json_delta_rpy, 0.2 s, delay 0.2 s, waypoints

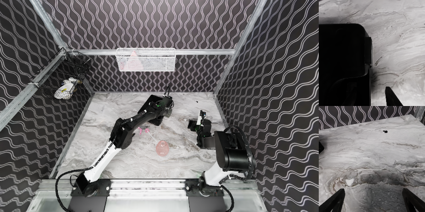R 398 -327 57, 88 -3 -48, -10 -99 -11, 87. L 498 -120 43, 55 -27 -79, -46 -89 -2, 41. Camera -56 -62 799, 63 0 -78, 0 -100 0

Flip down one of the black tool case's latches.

{"right": {"position": {"x": 30.0, "y": 30.0, "z": -10.0}, "rotation": {"roll": -3.1, "pitch": 5.3, "yaw": 15.0}, "grip": 0.76}, "left": {"position": {"x": 0.0, "y": 30.0, "z": 60.0}, "rotation": {"roll": -0.4, "pitch": -0.8, "yaw": -6.5}, "grip": 0.45}}
